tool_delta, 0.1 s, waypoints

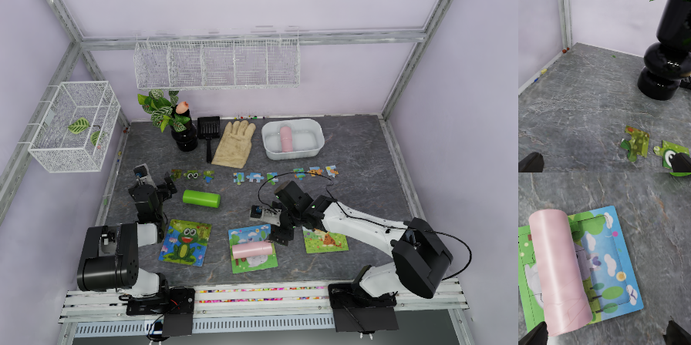R 29 868 339, -56 83 8, 11 -2 99, 78. L -365 856 513, -26 30 92, 95 -10 30, 92. Camera 970, 0 85 53, 100 0 0

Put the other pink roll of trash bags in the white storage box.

R501478498507500493499 L500500500
